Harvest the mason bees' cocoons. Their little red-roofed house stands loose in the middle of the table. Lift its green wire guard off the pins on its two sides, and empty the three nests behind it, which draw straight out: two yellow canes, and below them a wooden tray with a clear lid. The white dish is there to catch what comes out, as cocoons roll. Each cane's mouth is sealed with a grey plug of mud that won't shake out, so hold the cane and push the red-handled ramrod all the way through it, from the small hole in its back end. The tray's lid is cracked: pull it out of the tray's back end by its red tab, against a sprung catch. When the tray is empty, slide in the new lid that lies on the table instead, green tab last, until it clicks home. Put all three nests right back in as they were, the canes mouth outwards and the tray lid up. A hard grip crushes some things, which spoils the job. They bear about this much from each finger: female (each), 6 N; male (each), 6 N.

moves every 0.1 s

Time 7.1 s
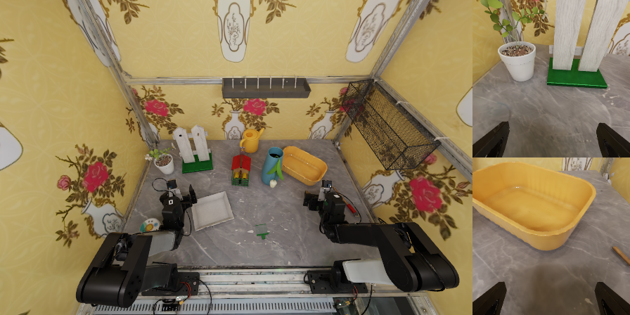C550 R593689353511547588599498489088 L434676354482528594598497520089

L514496505497502500492
L527493510494504500492
L537487516492505500500
L538481519492503500486
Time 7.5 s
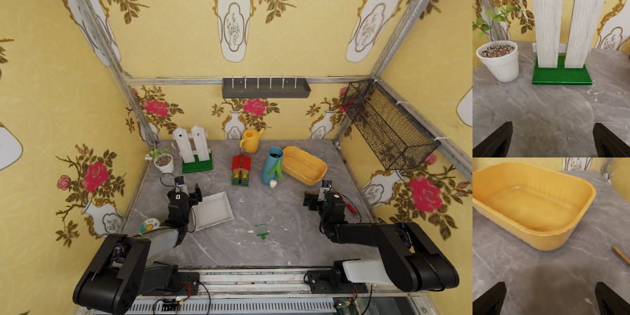C550 R593689353511547588599498489088 L444674357489533594599498512079

L534485517490501500486
L533491513489500501493
L518497507491498502500
L519499507491498502488
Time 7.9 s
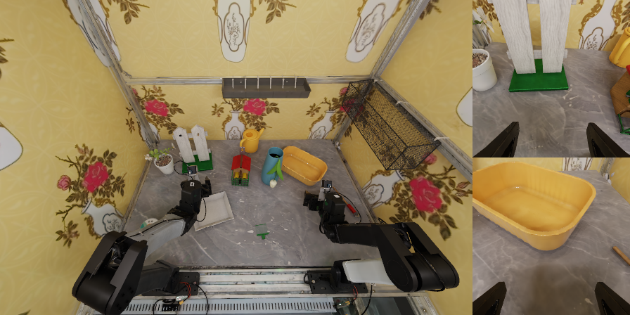C550 R593689353511547588599498489088 L456669362494539592600499507066

L522498509490499502488
L531490514490500502493
L524489511494500501500
L522491509493499501488
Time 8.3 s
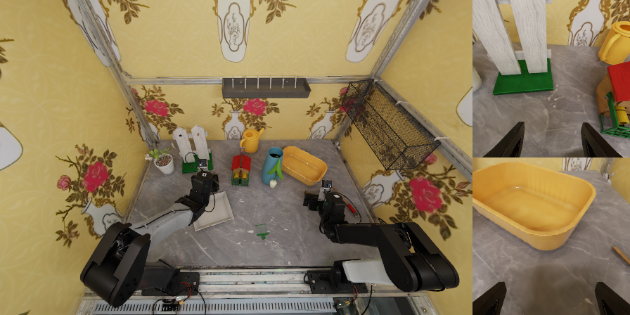C550 R593689353511547588599498489088 L466666366497545589600499504055

L523494508491499502488
L531489512491500502494
L524489509494500501500
L522491508493500502483
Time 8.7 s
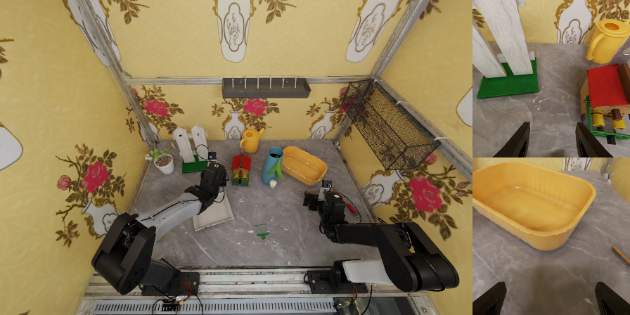C550 R593689353511547588599498489088 L476663369500551586600499500042

L523493508492500503483
L531488512491501502490
L523490508494500502500
L523491507493500502500
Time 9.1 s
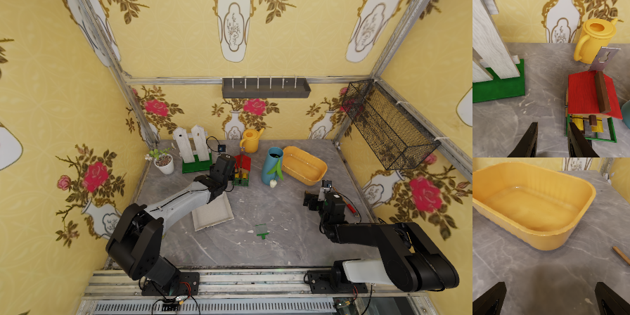C550 R593689353511547588599498489088 L485659373502556583600500498029

L524493507492500503500
L533489512491501502500
L524492507493501502500
L521498508492501502500
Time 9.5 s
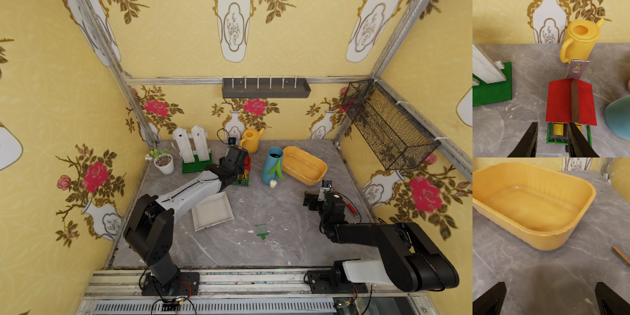C550 R593689353511547588599498489088 L495656377504560580600500495029

L519504508491502503500
L524504512491503502500
L522504510491503502500
L517503504493502501500
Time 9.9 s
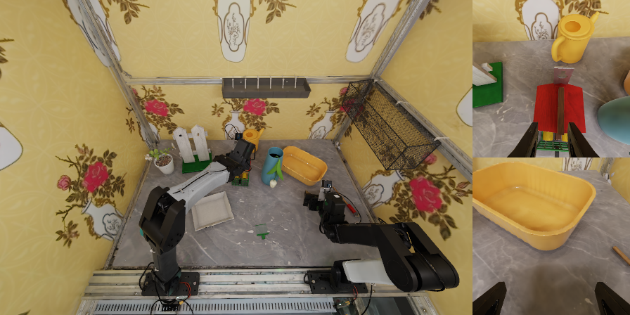C550 R593689353511547588599498489088 L502656382505566575600501493029

L509506503495501501500
L503510503496501501500
L501511505497500501500
L501510506
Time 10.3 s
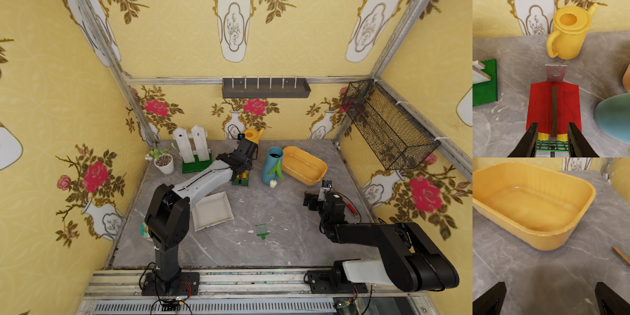C550 R593689353511547588599498489088 L504658382506568573600501491029

L502507507
L501505508
L501505510
L500503510
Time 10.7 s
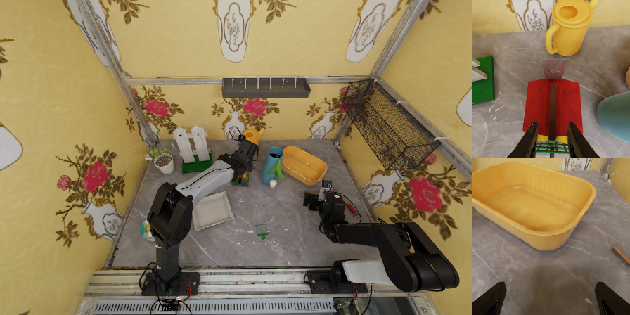C550 R593689353511547588599498489088 L504662382505570571600502491029

L499500509
L499498508
L499497507
L499497507
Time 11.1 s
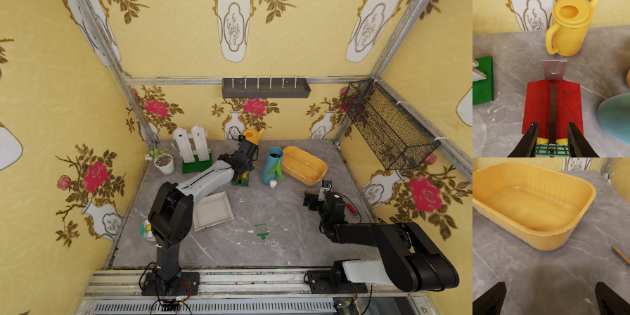C550 R593689353511547588599498489088 L504662383506570572600501491029

L499497506
L500497506
L500497504
L501497503
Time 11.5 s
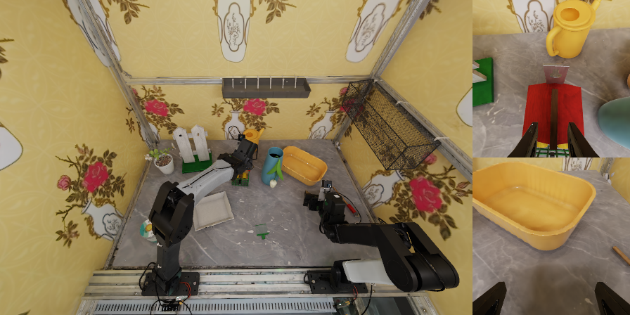C550 R593689353511547588599498489088 L504662384505569572600501492029

L500498501
hold
hold
hold
L502504503502502500500
